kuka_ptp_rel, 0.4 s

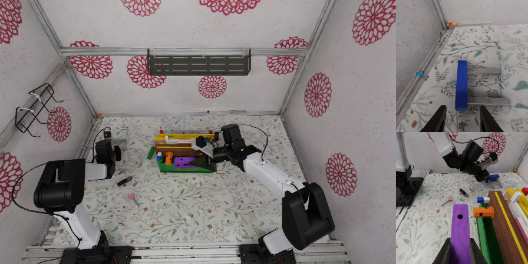R joints 23 88 61 -17 -59 -38, 286 -28 227, 2 94 -35, 100 -3 0, 22. L joints 5 108 44 31 -16 5, 459 389 68, 80 35 -49, 27 -94 -23, 43. Camera -117 -51 881, 64 0 -77, -1 -100 -1

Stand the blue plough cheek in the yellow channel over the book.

R: GRIP(0.0)
L: PTP_REL {A1 1.40, A2 6.39, A3 5.26, A4 1.23, A5 0.91, A6 0.59}
L: GRIP(50.0)
